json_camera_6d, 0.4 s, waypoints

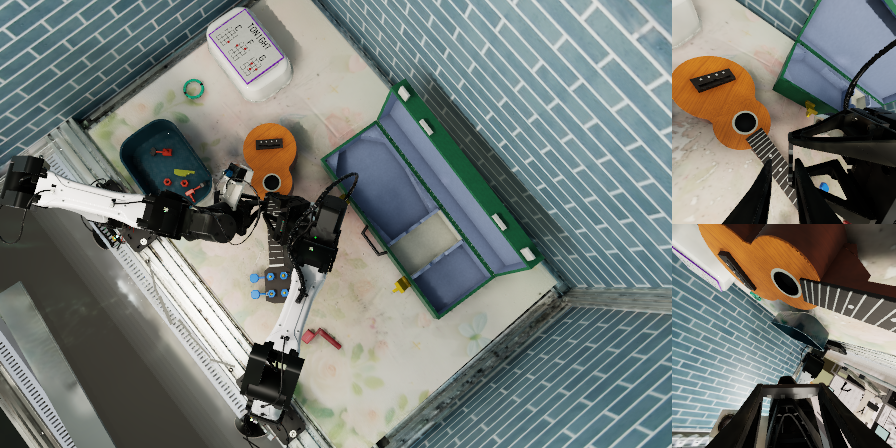R -152 -42 1125, -72 -48 51, -26 86 45, 53. L -176 -48 1118, 65 -29 70, 74 47 -49, 24. Camera 1269, 0 -13 -99
{"right": {"position": [-0.152, -0.042, 1.125], "rotation": [0.647, -0.192, 0.738, -0.255, 0.857, 0.447], "gripper": 0.053}, "left": {"position": [-0.176, -0.048, 1.118], "rotation": [0.183, -0.833, -0.522, 0.735, 0.468, -0.490], "gripper": 0.024}}

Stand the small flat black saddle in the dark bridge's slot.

{"right": {"position": [-0.152, -0.042, 1.124], "rotation": [0.648, -0.196, 0.736, -0.254, 0.855, 0.451], "gripper": 0.012}, "left": {"position": [-0.169, -0.043, 1.119], "rotation": [0.202, -0.833, -0.515, 0.721, 0.483, -0.497], "gripper": 0.023}}
